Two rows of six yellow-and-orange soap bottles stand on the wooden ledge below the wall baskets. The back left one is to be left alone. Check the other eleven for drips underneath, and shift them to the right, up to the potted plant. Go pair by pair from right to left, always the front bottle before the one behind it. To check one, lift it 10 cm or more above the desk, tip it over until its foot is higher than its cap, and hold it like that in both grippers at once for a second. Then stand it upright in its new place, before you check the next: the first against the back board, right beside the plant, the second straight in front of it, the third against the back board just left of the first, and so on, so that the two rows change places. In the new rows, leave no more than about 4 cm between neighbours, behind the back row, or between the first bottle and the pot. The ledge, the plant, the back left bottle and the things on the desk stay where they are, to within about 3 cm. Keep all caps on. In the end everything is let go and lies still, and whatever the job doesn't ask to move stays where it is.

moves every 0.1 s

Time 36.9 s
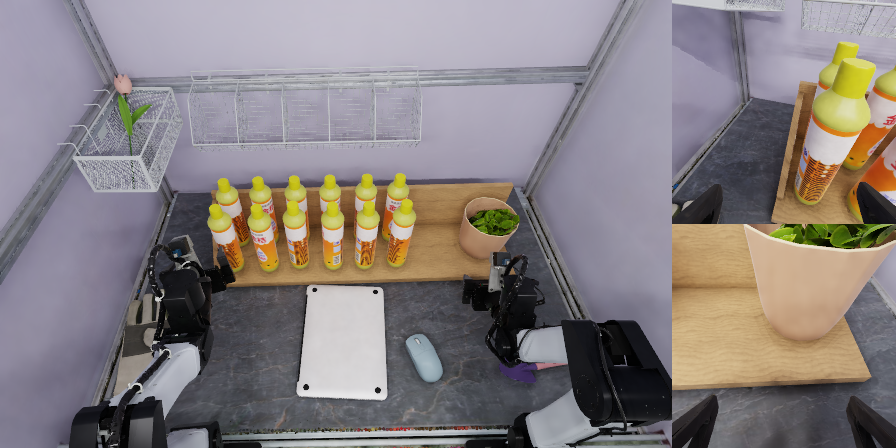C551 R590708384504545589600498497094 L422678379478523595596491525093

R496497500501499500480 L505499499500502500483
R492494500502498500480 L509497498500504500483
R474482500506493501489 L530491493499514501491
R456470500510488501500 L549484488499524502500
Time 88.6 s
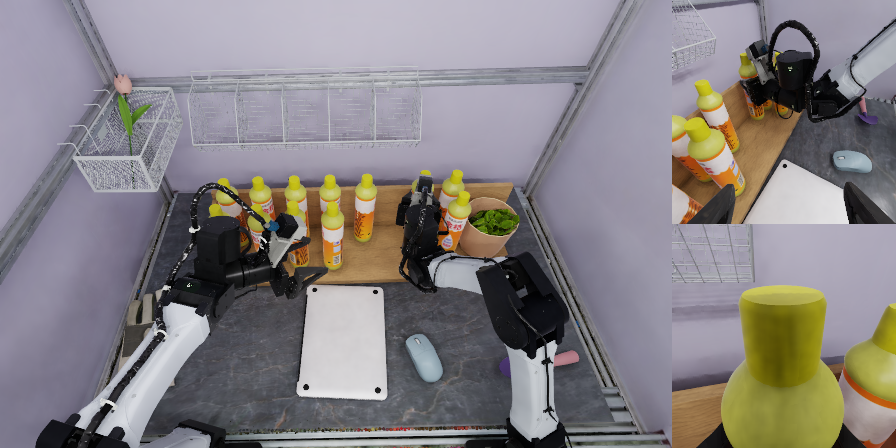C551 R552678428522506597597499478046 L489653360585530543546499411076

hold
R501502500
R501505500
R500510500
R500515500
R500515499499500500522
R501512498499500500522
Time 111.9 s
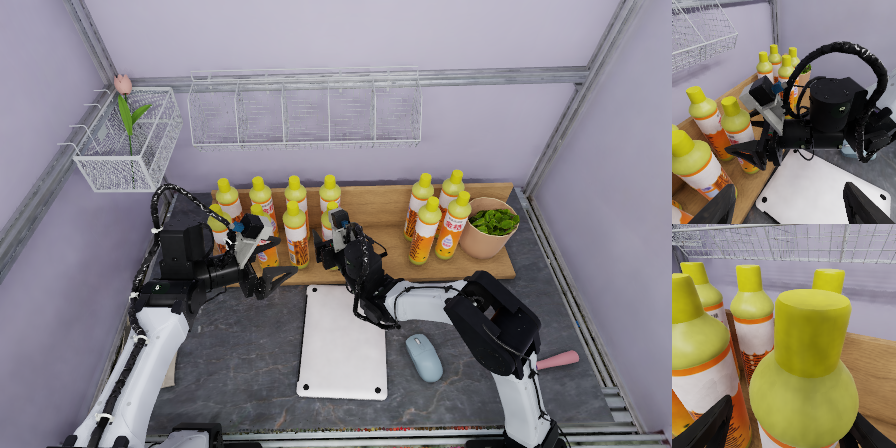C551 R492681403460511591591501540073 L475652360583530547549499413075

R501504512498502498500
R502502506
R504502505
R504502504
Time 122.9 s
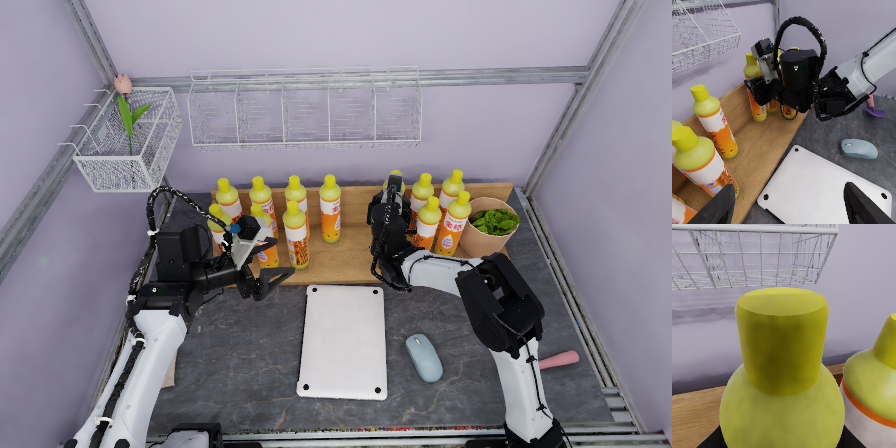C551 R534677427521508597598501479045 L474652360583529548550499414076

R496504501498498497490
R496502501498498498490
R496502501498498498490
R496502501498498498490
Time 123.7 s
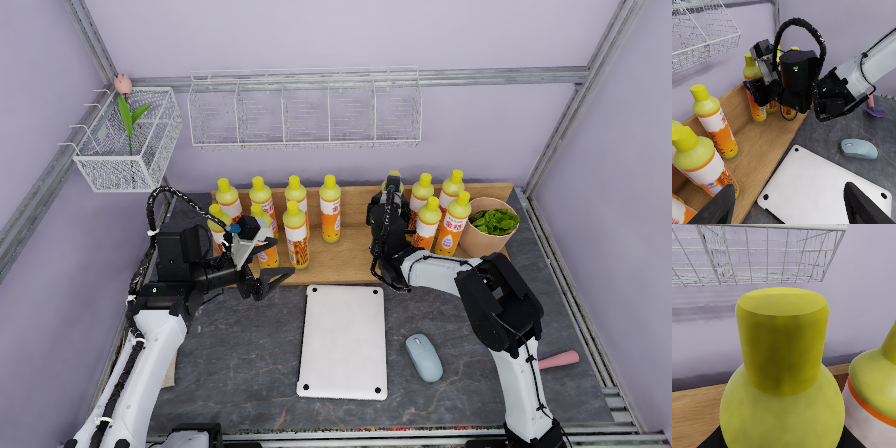C551 R533677427520508598598500480045 L474652360583529548550499414076

R499502500
hold
hold
hold
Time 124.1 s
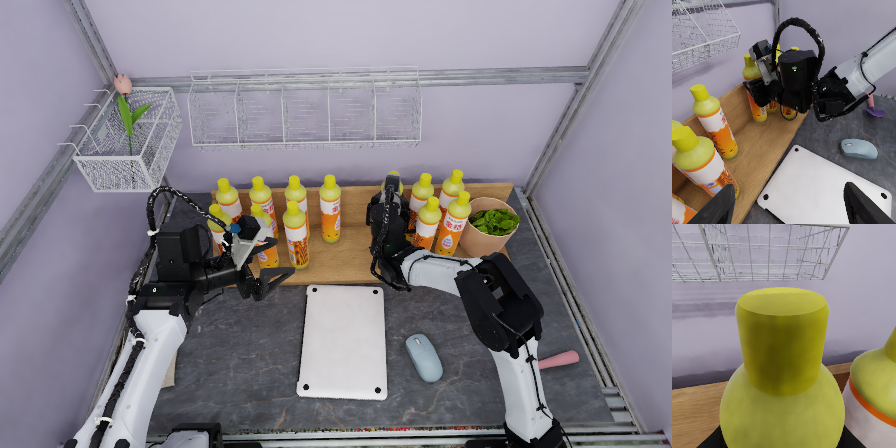C551 R533677427520509598598499480045 L474652360583529548550499414076

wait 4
R499502500
R500504500
R500510500
R500515500
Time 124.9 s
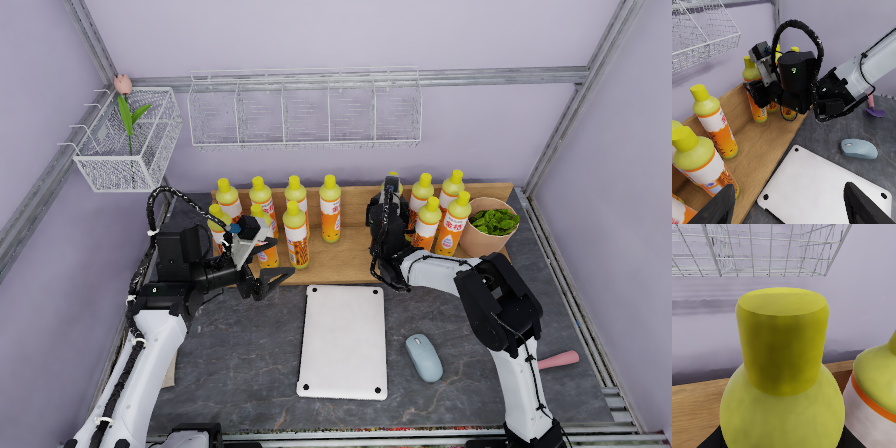C551 R533679427520510598598498480045 L474652360583529548550499414076

R501513500501500501522
R501509499501500501522
R501503499502500501520
R502512497
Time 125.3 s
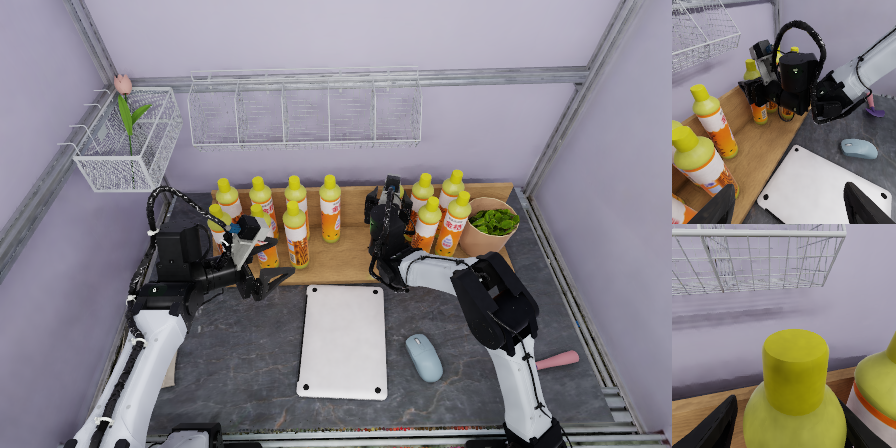C551 R533676428520504598598504480066 L474652360583529548550499414076

R502521494494499496500
R501526491492499495500
R496527476492498495500
R491526460491497495500
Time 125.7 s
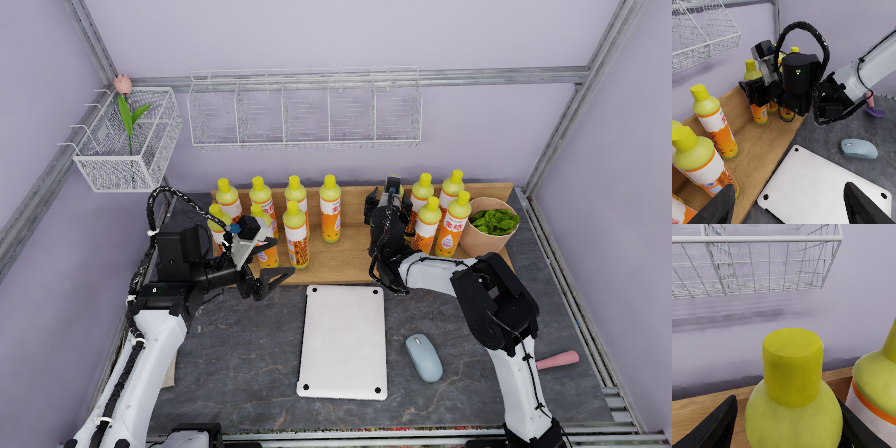C551 R532676427519503598598505481066 L474652360583529548550499414076

R472522453492489495500
R457513456494481496500
R440510465495472497507
R431515473493465496507
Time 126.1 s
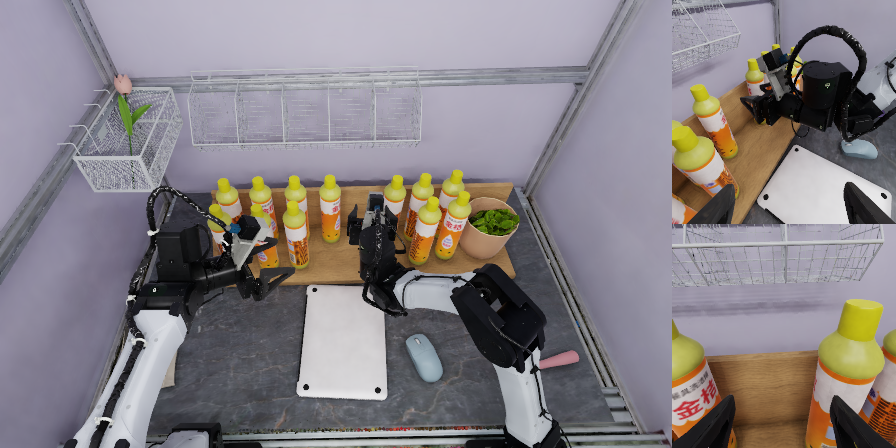C551 R519676414504504600600504496069 L474652360583529548550499414076

R435519479492465494500
R441521481492467493500
R461521487493476493500
R476522491493485493500
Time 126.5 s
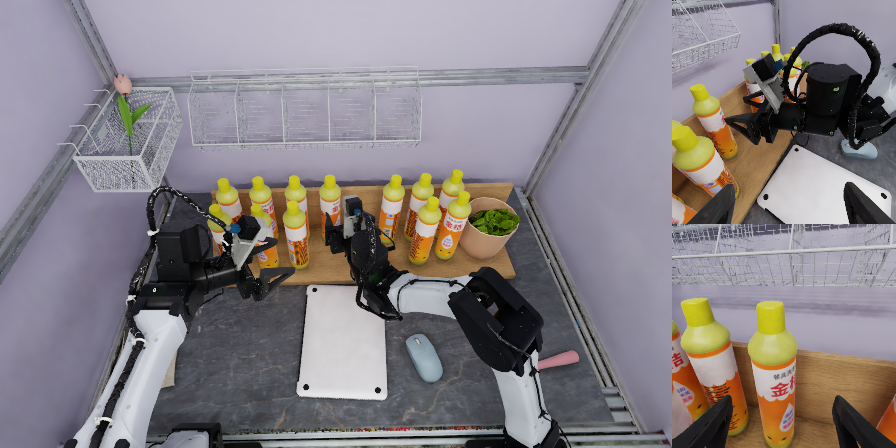C551 R500674409472504596596504528073 L474653360583529548550499414076

R489526494492491493500
R496527496492495493500
R498527496492497493500
R500527497492498493500
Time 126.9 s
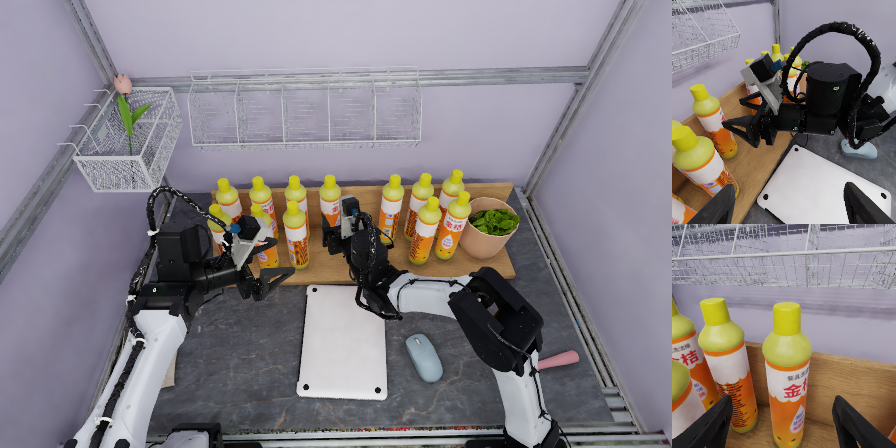C551 R498674409467504594594504533073 L474653360583529548550499414076

R501527497492499493500
R501525497493499493500
R502522498494499494500
R502517498496500496500
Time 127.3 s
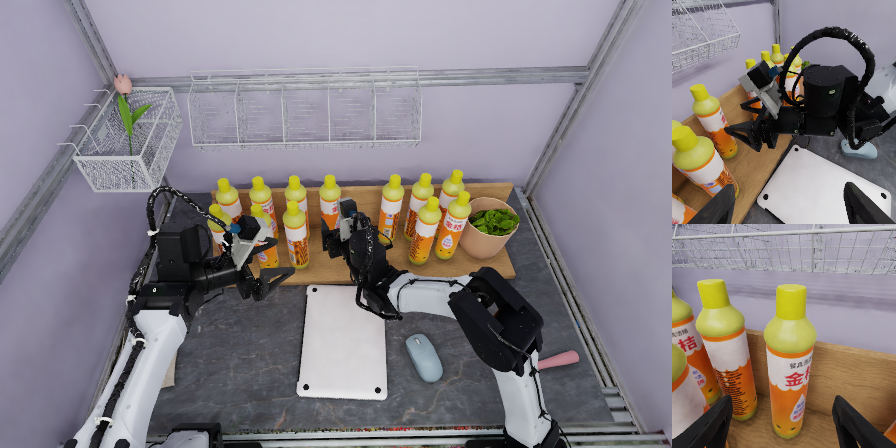C551 R498678408466509594594502534073 L474653360583529548550499414076

R503513498497500497500
R503510499
R502506500
R501502500
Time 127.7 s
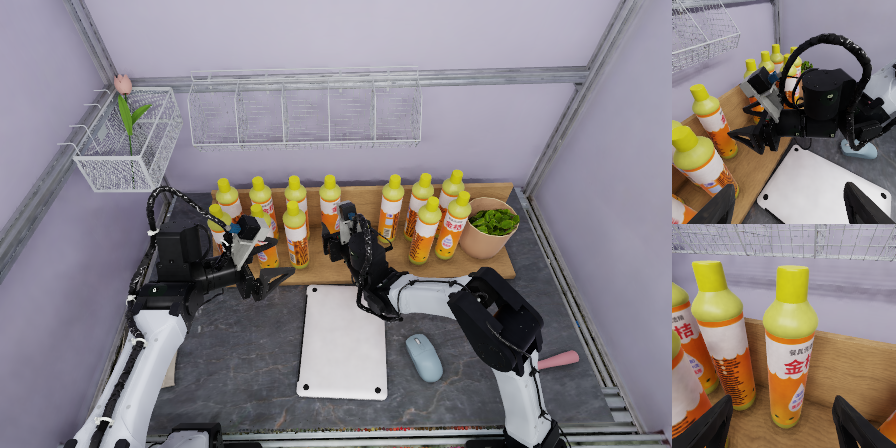C551 R498681408466513593594500534073 L474653360583529548550499413076

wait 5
R500499504
R499499508
R494499524501502501500
R487500538501503501500
R485501551501504500500
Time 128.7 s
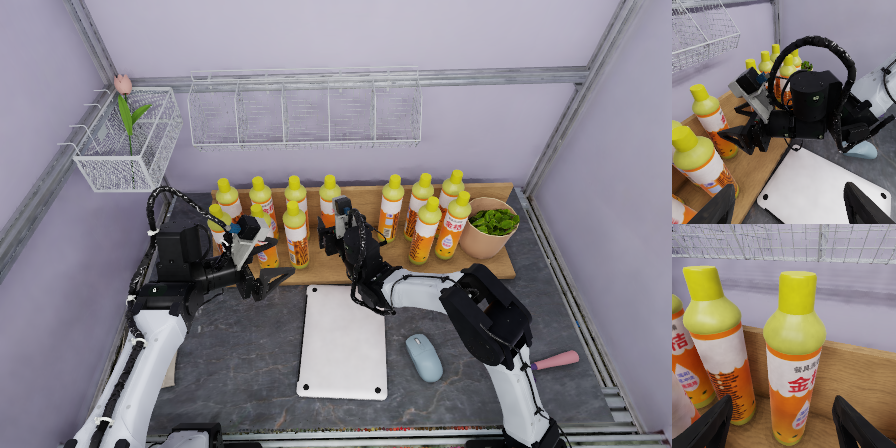C551 R495680414467511594594501533073 L474653360583529548550499413076

R487504554499505499500
R492506542498504498500
R495507529497503498500
R498508514497501498500
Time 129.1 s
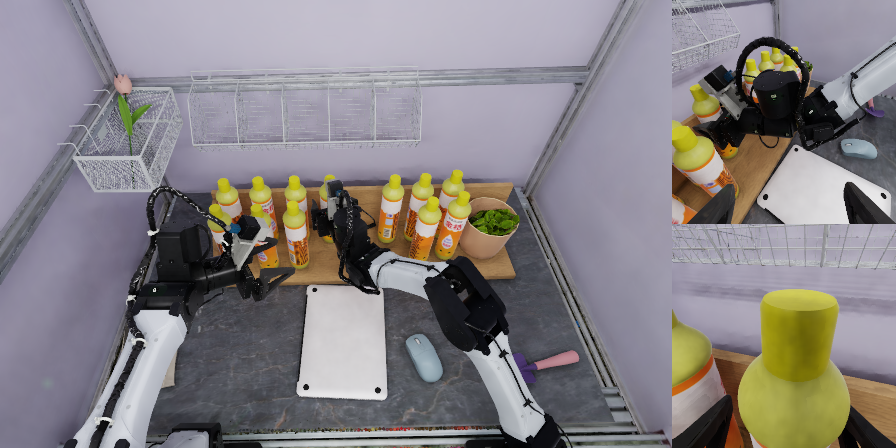C551 R492681426471510595596501529073 L474653360583529548550499413076

R499505508
R500504505
R501502505
R501501505
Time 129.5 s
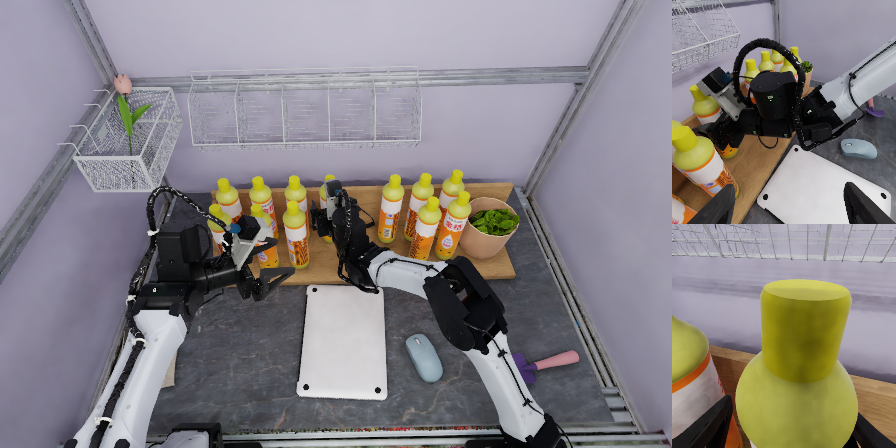C551 R491682427471512595596500529073 L474653360583529548550499413076

R500501505
R501501505500501500460
R501501504500501500460
R500502501500500500460
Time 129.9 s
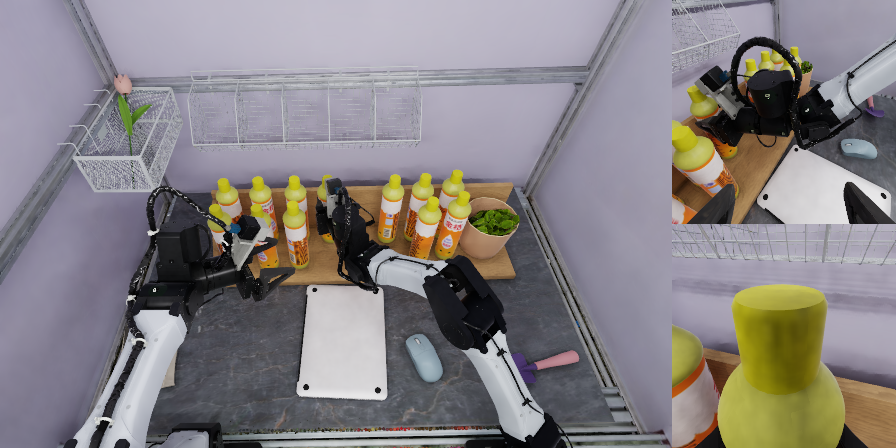C551 R492681428471512595596500529046 L474653360583529548550499413076

R499502500500500500460
R499499500500500500460
R500497500501500500460
R500481500502500501490
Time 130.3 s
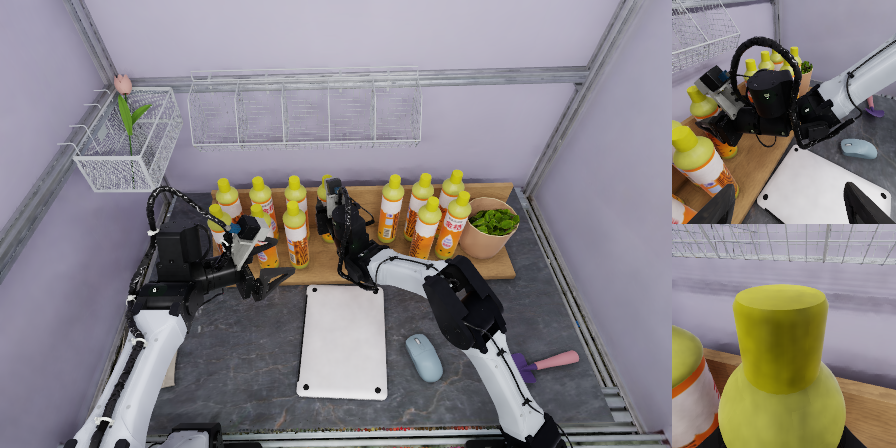C551 R491681428471512595596500529046 L474653360583529548550499413076

R500465500504500501490
R500457499504500501490
R500449498504500502490
R505449486505500503490
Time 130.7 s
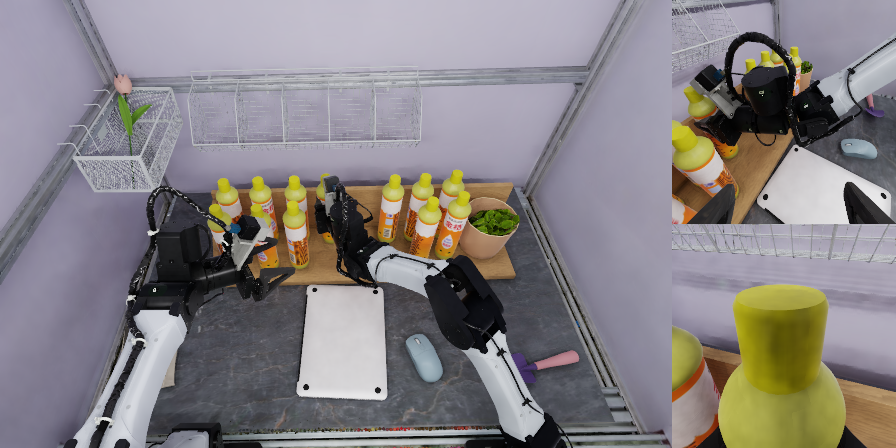C551 R491682428471516594596498530046 L474653360583529548550499413076

R509448474507500504490
R519448451505499511490
R527447435503499518490
R531446424498499536490
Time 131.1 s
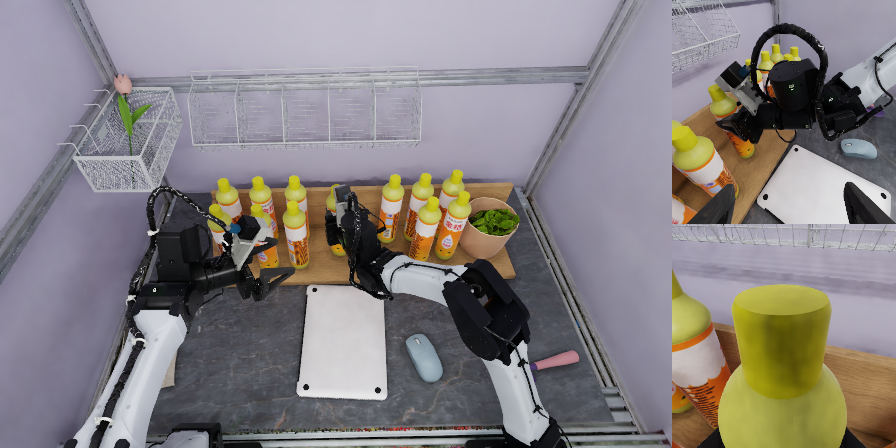C551 R499682415471522593595502530046 L474653360583529548550499413076

R531444422493499552490
R531443423488501565490
R529441425486502574490
R522438430485505579490
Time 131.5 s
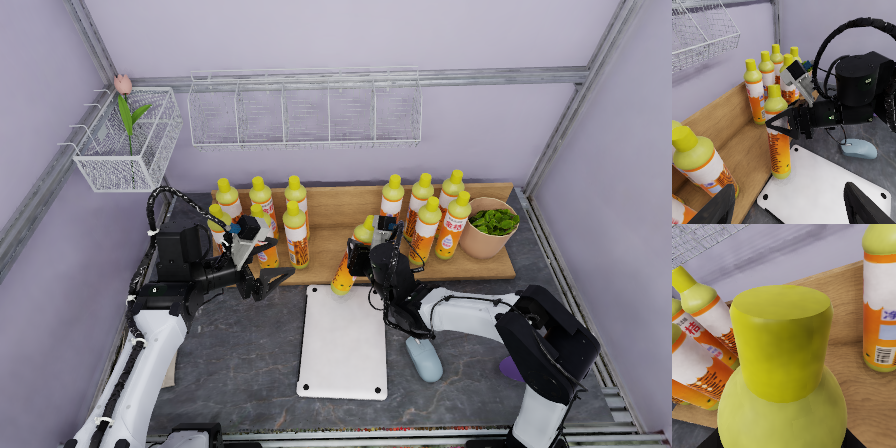C551 R511684391466531589587546518046 L474653360583529548550499413076

R517432435485508582490
R509429455486512584490
R505433472484514585490
R504440489484516581490
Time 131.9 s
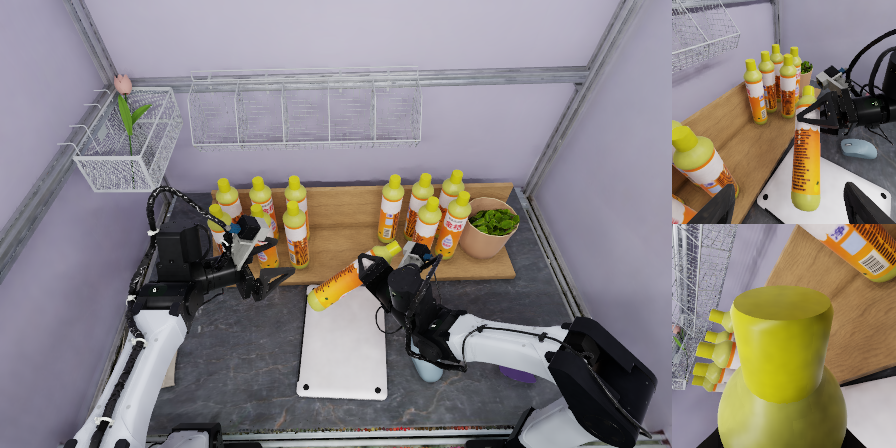C551 R514680376459529586543590490046 L474653360583529548550499413076

R505447496484516576490
R504447497491513562490
R503445498497509550490
R502444498504506537490
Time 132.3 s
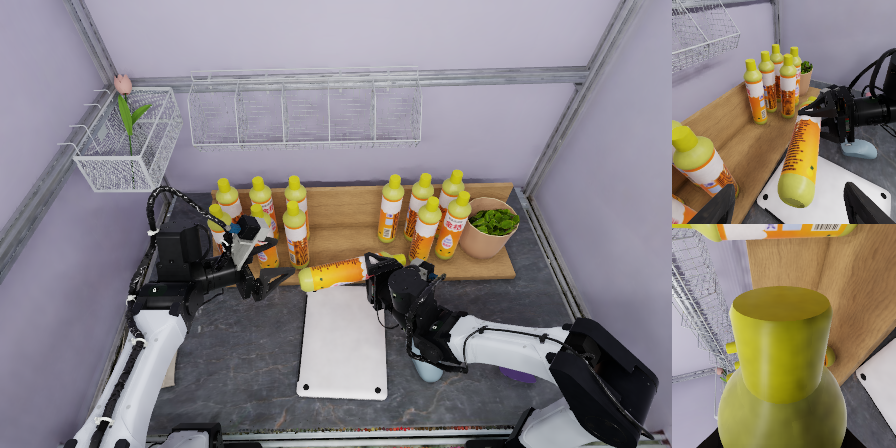C551 R514680376460530587501595468046 L474653360583529548550499413076

R502444497508504528490
R502444497510503523490
R502444497512502520490
R502444497512502519490
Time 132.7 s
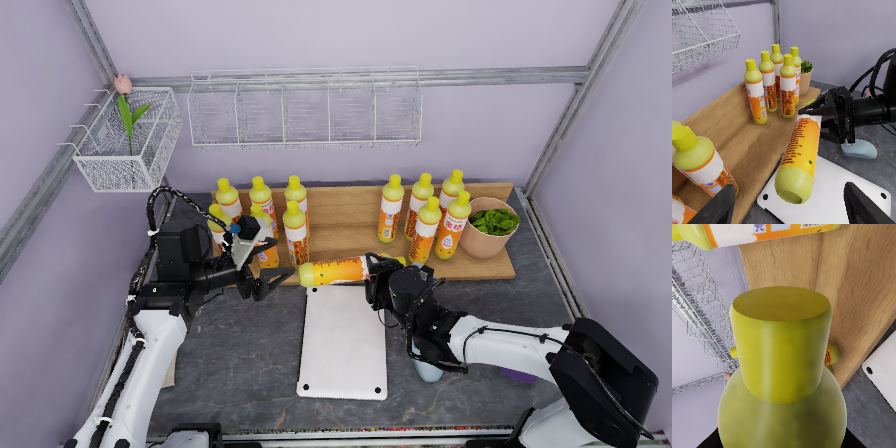C551 R515680376460530586494593465046 L474653360583529548550499413076

R501444498513502518490
R501444499513502517490
R499450500512501515490
R499461501510501512490
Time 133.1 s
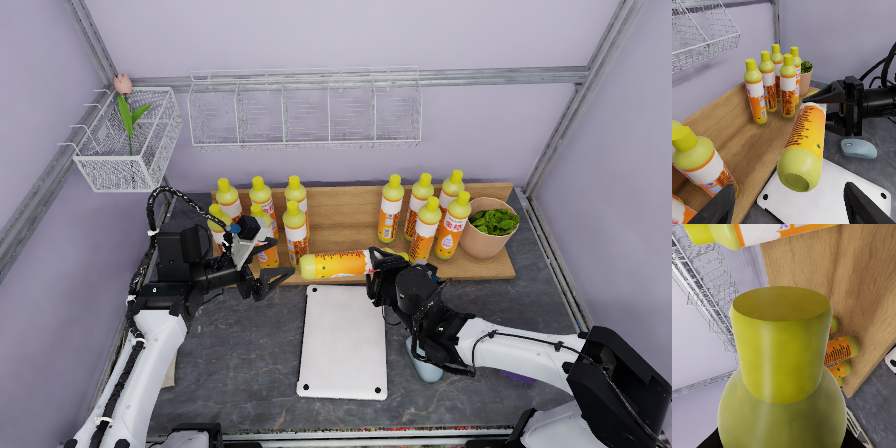C551 R515672375459522588486594470046 L474653360583529548550499413076

R498472502508501509490
R497483502506500506490
R497488501504500504490
R498492501503499502490
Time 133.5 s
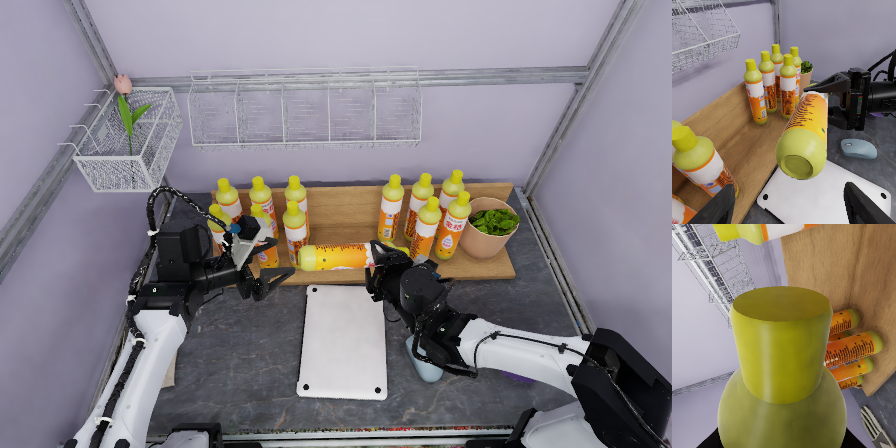C551 R515666375458515590480595475046 L474653360583529548550499413076

R498497501
hold
hold
R499502500
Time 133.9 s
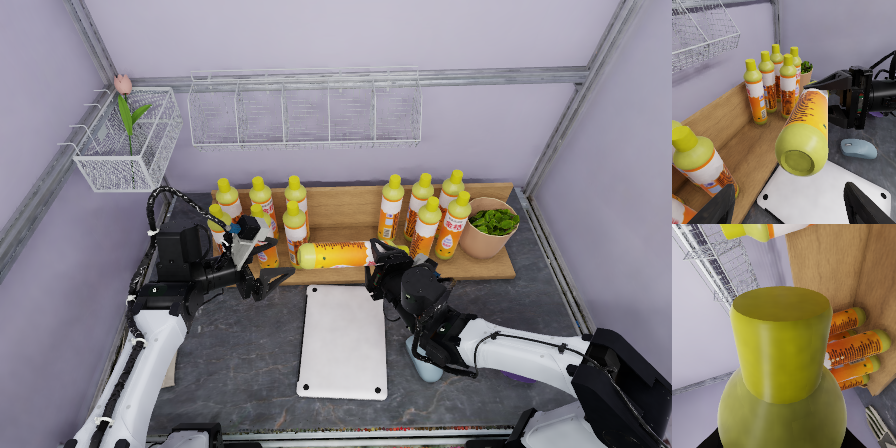C551 R515665375458513590478595476046 L474653360583529548550499413076

R499502500
R499503500
R499503501 L504501500500501500500
R500502501 L507503500500503500500
R500502501 L521508503500508500500
R500502501 L532512507500512500500
R500502500 L541513511501515500500
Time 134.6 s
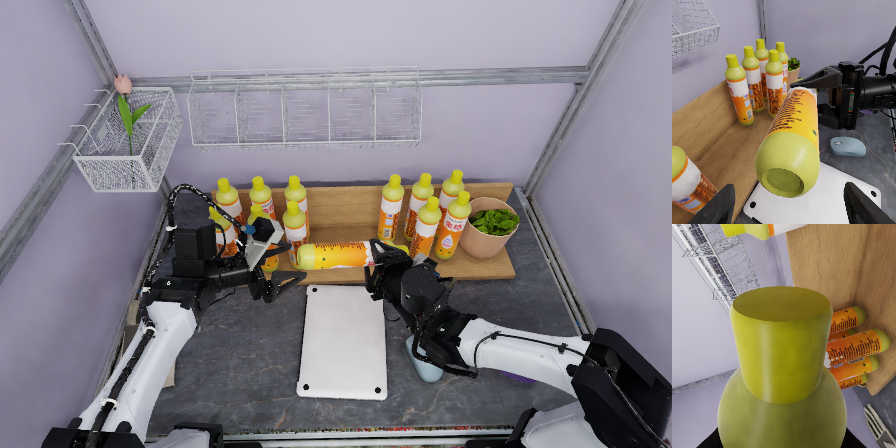C551 R515665375458513590479595476046 L481657360587532538541495409076

R500502501 L542508515503515499500
R500502500 L531497514507511499500
R500502500 L520488513509507498500
R500502500 L509484509509503498460
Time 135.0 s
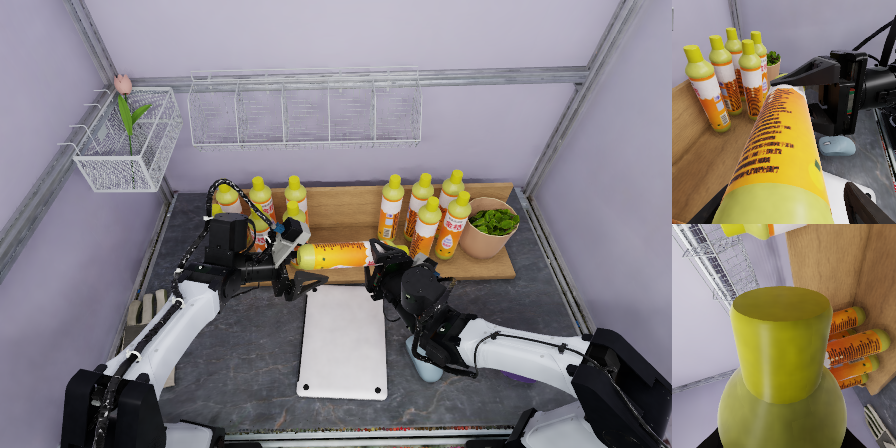C551 R515665375458513590479595476046 L491662362591533527530493405067

R500502501 L504483508508502498460
R500502501 L502486506507501499475
R500502500 L503486503506502498491
R499502500 L503486503506502498493
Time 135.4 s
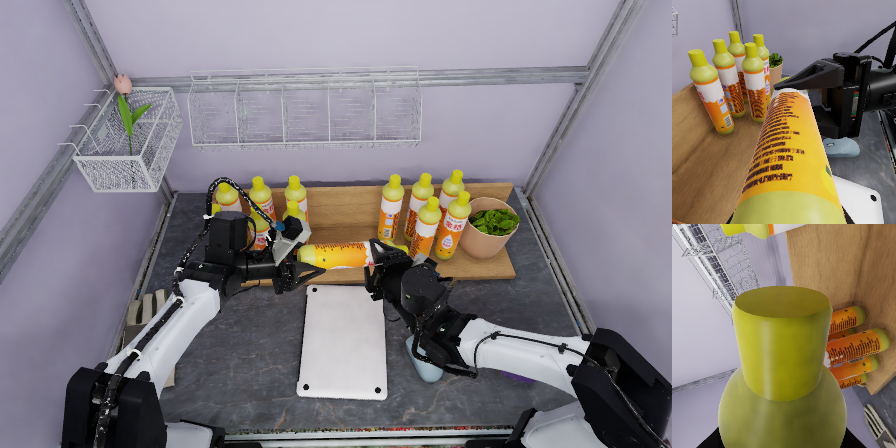C551 R515665375457513590479595476046 L491662363590532528531494405041

L503486503506502498493
L503486503506502498493
R500502500 L503486503506502498490
R500503500 L502487502505501498490
R500505500 L502489501504501499490
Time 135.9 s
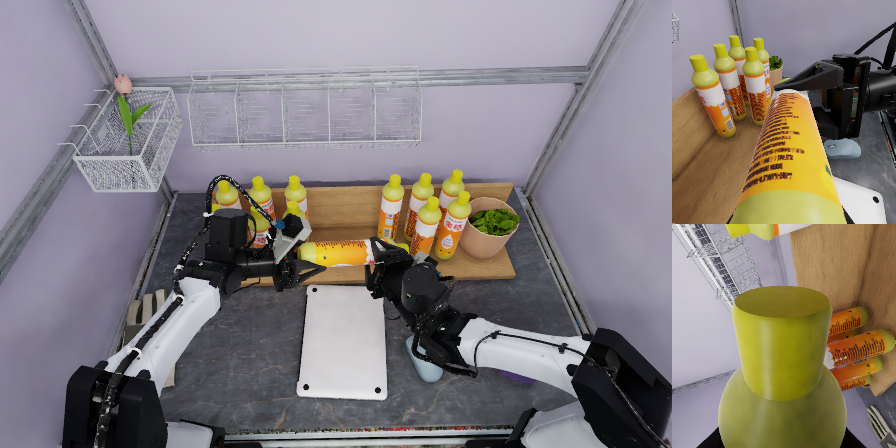C551 R515664376458512590478595477046 L491661364591532528530496405040

R500506499 L502491501504501499490
R500506499 L502492500503501499490
R500508499 L501494500
R500508499497500498490 L501495500
R500508499498500498490 L501495500
R500509499498500498490 L501495500
R500509499498500498490 L501496500
R500509499498500498490 L501496500
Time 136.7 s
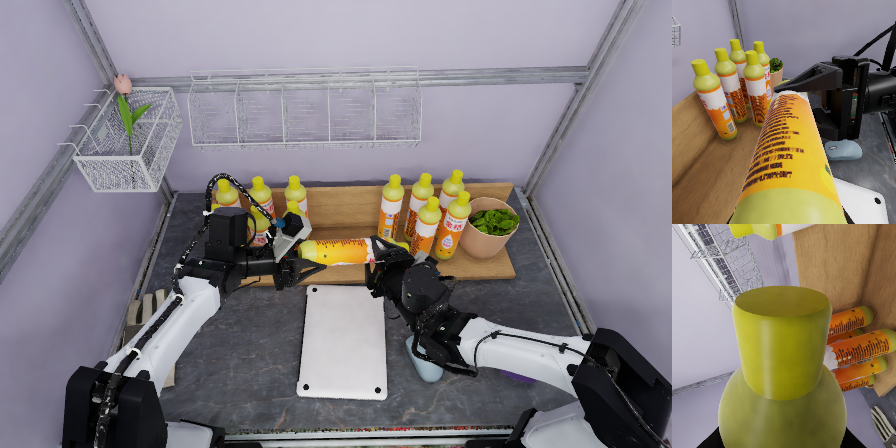C551 R515663376458511590477595478045 L491660364591531528530497405040

R500509499498500498490 L501496500
R500508499498500497490 L501496500
R500508499498500497490 L500497500
R500508499498500497490 L500497500
R499508499498500497490 L500497500
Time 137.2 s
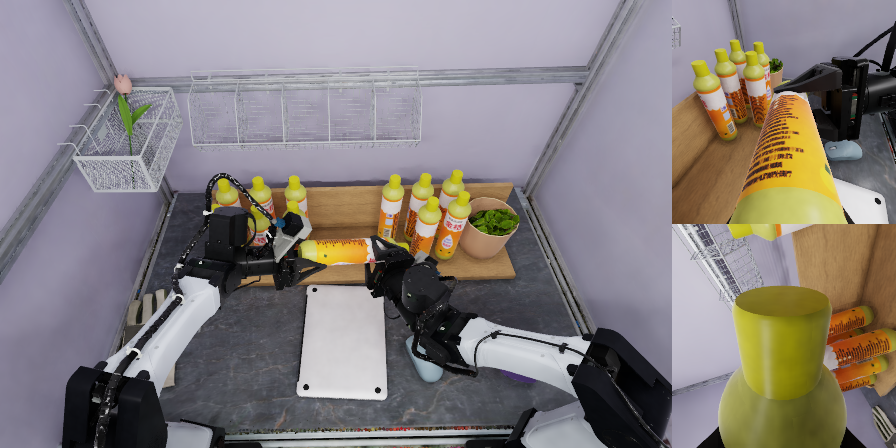C551 R515663376458511590476594478045 L491660364591531528530497405040

R499508499498499497490 L500497500501501499536
R499508499498499497490 L500497500501501499536
R499505499 L500501499500500500523
R501485501504500505490 L495521499492496504500
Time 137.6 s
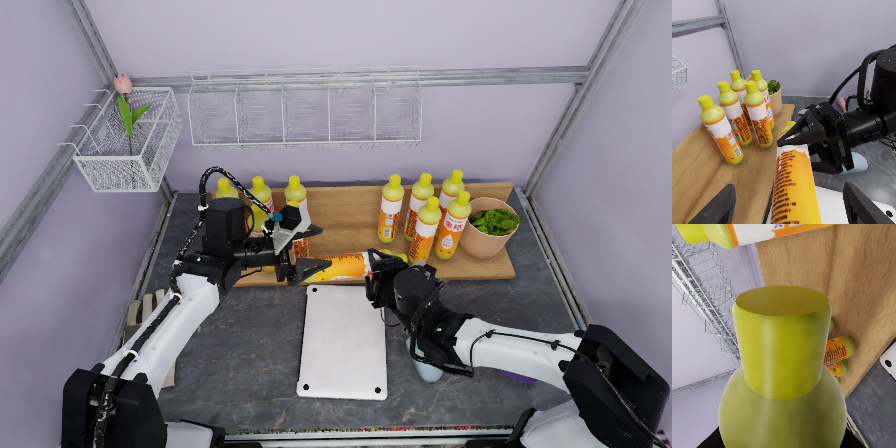C551 R515675375459526588489594467045 L493651364594523526525507403075

R500466502509501511490 L494529499488495505500
R499460504511501513490 L494529499488495505500
R499461504511501512490 L492526499489495505500
R499462503510501511490 L491517499492496504500
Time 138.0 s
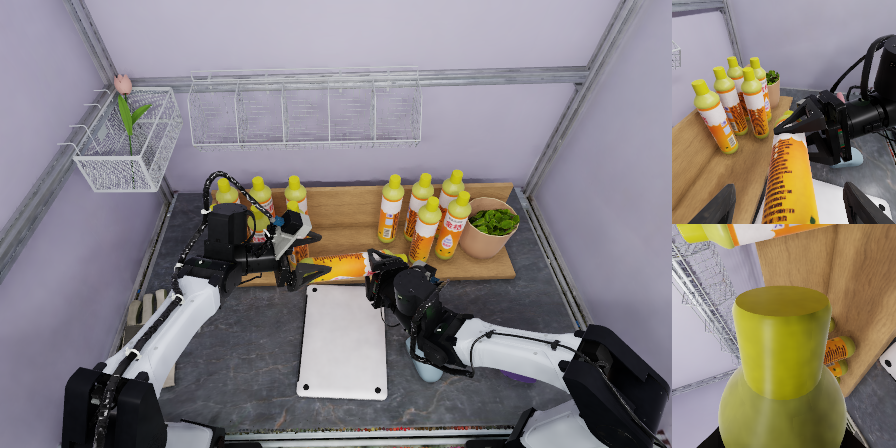C551 R515674375459524588488594469045 L493656363593527526526502404075

R501466503513501501490 L476505494495497503500
R502473503516501490490 L462496490497498502500
R507481503520505470490 L450489485
R511488503523509454490 L451482480
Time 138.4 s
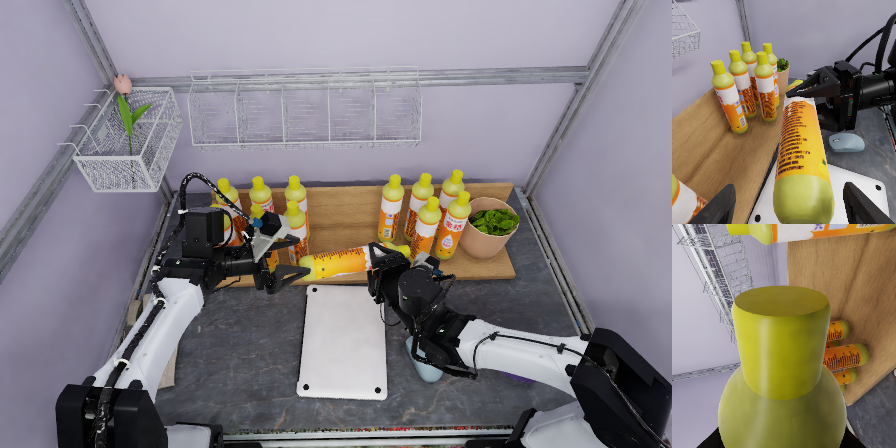C551 R515668375460517590495598479045 L482657363590530531532500405075

R516491503523513442490 L468483480499504498500
R521491505522517436490 L484489480498506498500
R525493511519519432490 L497496483496506497500
R527496515515521429490 L501496488497505497500
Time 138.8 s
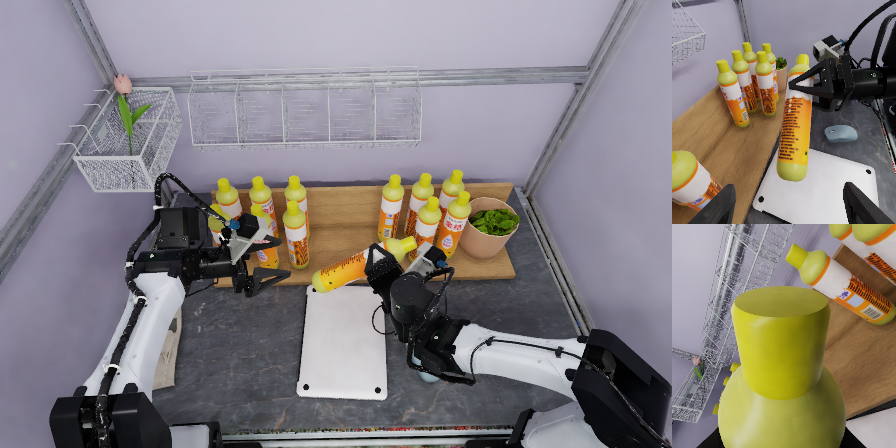C551 R520666375480513597555584500045 L473654359590531529531501405075

R529503530509522427490 L501495493498503497500
R530509541504522425490 L501494496498502497500
R528513553500518431490 L500494497498502497500
R530515560498516437490 L500494497498501497500
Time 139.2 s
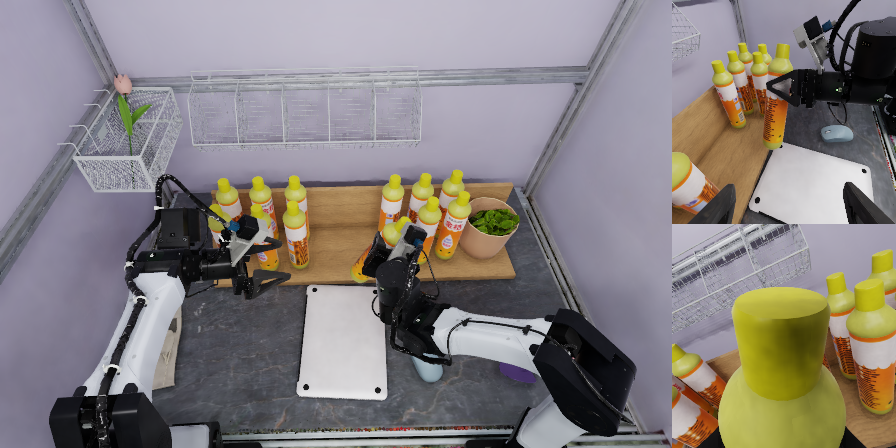C551 R526667384502511599592539493046 L474654358591531528529501404075

R524515561497511454490 L500495498
R516514560497506469490 L499497500
R508514549497501482490 L499498500
R502516539498499489490
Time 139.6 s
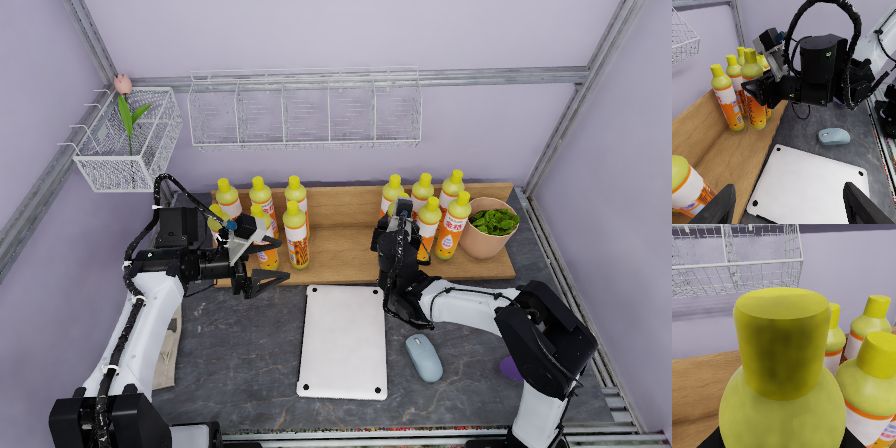C551 R534670404517509598598505482046 L474652358592529527528500404075

R498522523498498492490
R496527514498498494490
R496524508497498495490
R498519506498499496490
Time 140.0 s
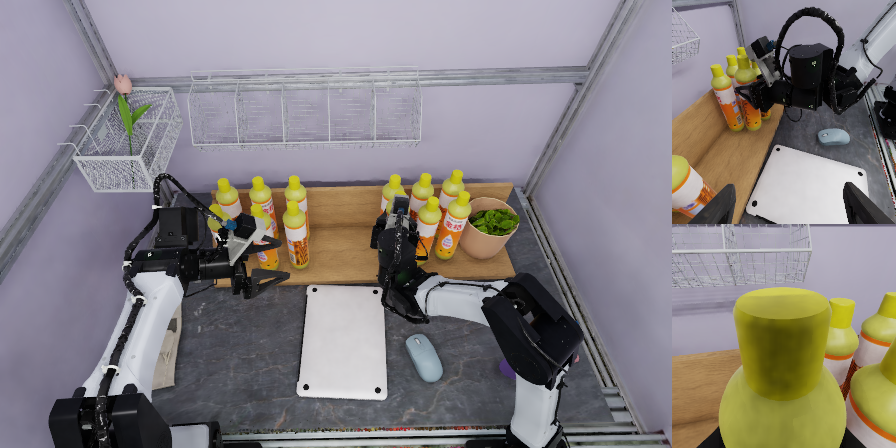C551 R534673408516509598599503484046 L474652358592529527529499404075

R499515504498499496490
R499515504498500496490
R500517503497500495490
R500518503496500495490
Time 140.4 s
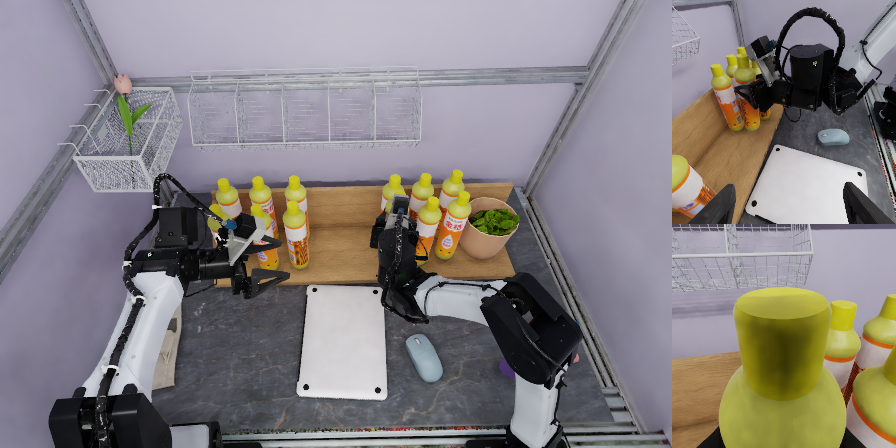C551 R533673408515508599599503485046 L474652358592529527529499404075

R500517503496500495490
R501512502497500497490
R502506501
R502502501
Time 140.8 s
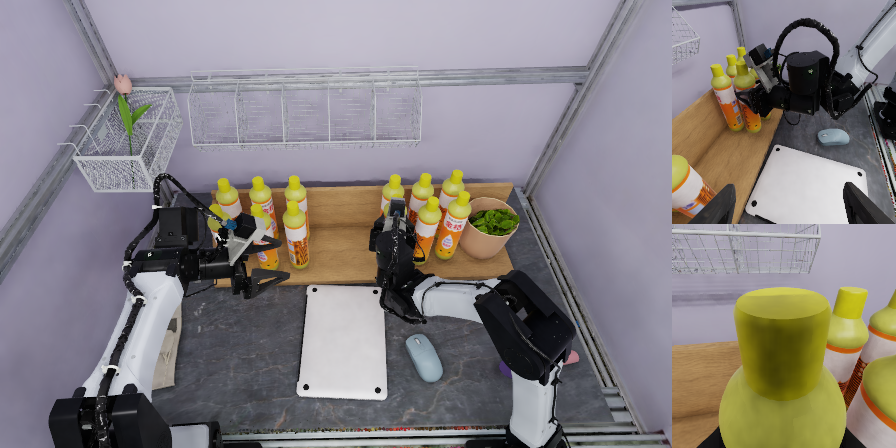C551 R533677409515510598599500485045 L474652358592529527529499404075

R502501500
hold
hold
hold
R500504499
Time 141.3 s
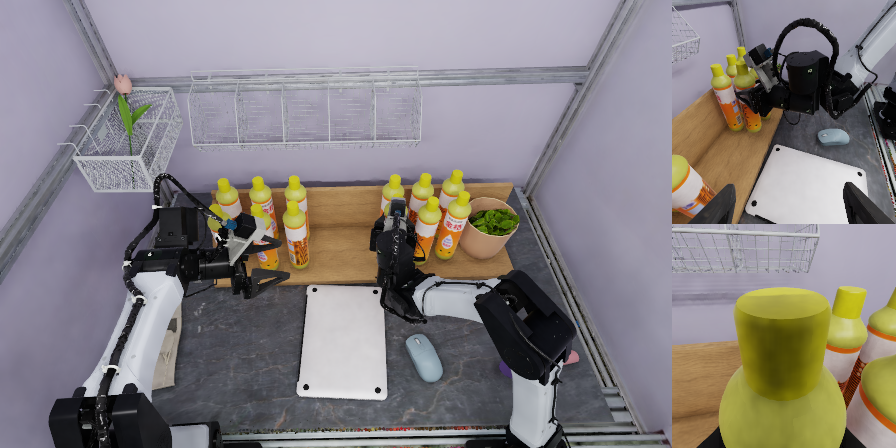C551 R534677409515510598599499485045 L474652358592529527529499404075

R500506500
R500510500
R500516500
R500515499500500500522
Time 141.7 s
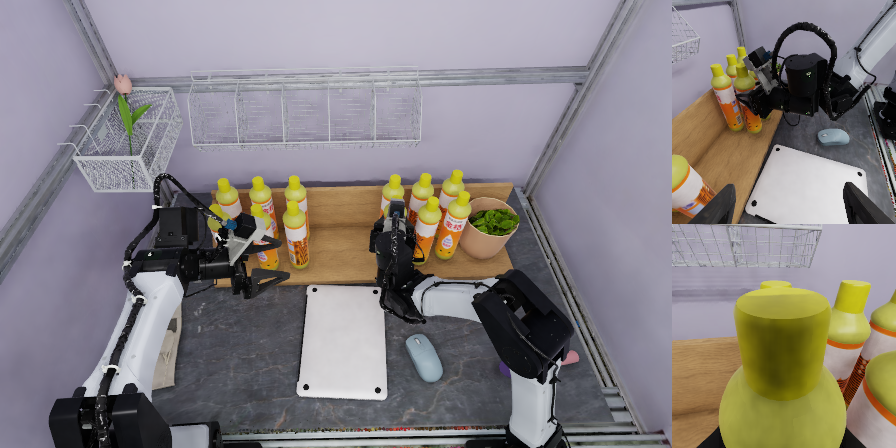C551 R533679409515511598599498485046 L474652358592529527529499404075

R501511499501500500522
R501504499502500501520 L501502503500498500500
R502512498 L501504505501495500500
R501519495494500496500 L501514513501483498500
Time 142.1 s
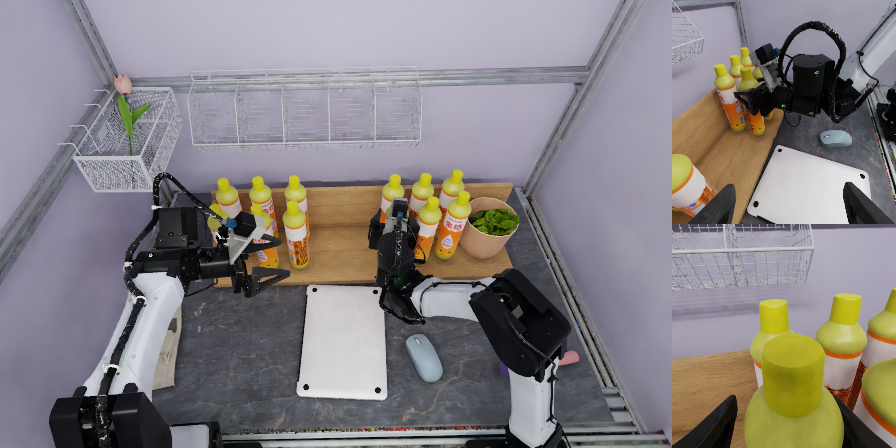C551 R533675409515504599599505485066 L473654359591528530532498405075

R500523492493500495500 L502523519502471497500
R499520475492495494500 L502523528505460496500
R498516457491490494500 L501515541510452495500
R498501444490477495500 L497510551513446495500
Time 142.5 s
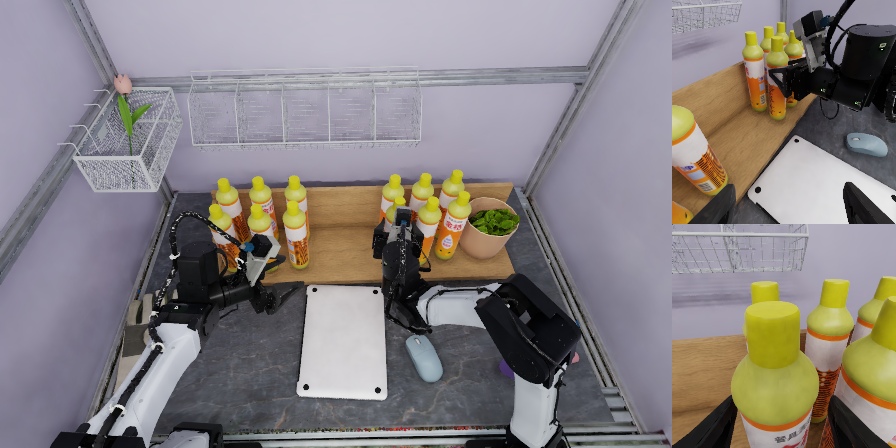C551 R535677402512507599599502488066 L477669362578531555559495419075

R494483441491465497500 L491509554514441494500
R495477445490455496510 L485506554516438494500
R493484449488449493510 L479507553517436493500
R491498450485446488506 L475506547517440494500
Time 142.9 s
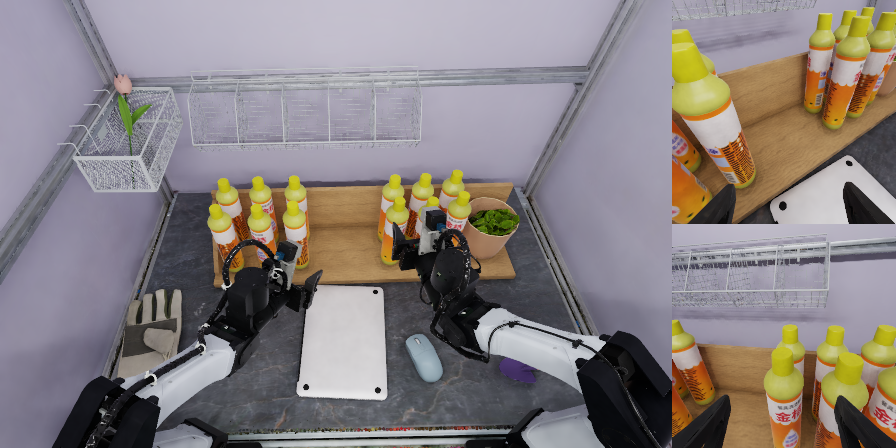C551 R538659388480503598598506520076 L482679372549529582586501449075

R485511446482442484500 L471499538518445494500
R481520441480440482500 L470485525517458494500
R480519438479438482500 L474475516516470493500
R480514440480444486500 L480468509514481493500
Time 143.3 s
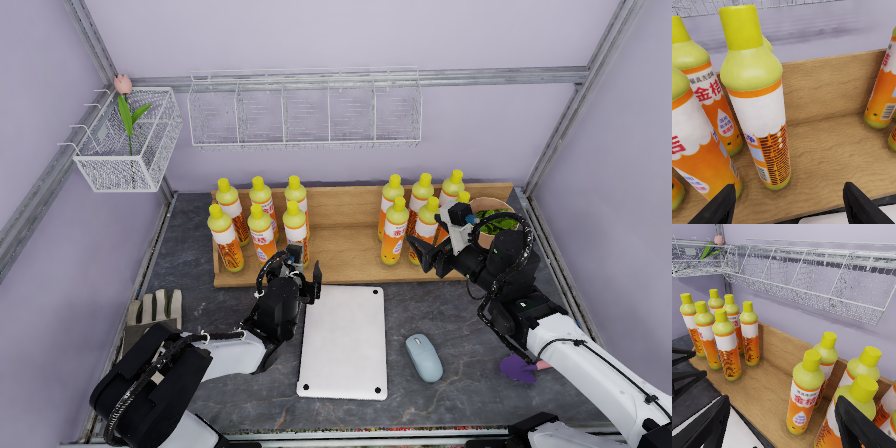C551 R540649376435514575575495566076 L477686381511521597599506488075

R482511441482449489500 L489472506511488493500
R484520450483462492500 L495480502507493495500
R487525461484474495500 L498485501505495496500
R490529473484484497500 L499487501505497497500
